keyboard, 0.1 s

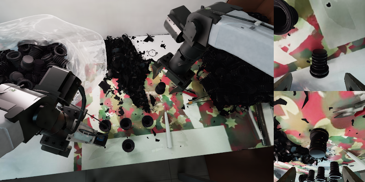R 108 468 228, -30 94 -19, 71 9 -70, 72. L -167 482 72, 0 100 0, -28 0 -96, 80. Camera 541, 4 92 40, 100 -4 0

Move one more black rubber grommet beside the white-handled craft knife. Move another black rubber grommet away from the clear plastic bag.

R> f2 w1 k1 e1 L> x1
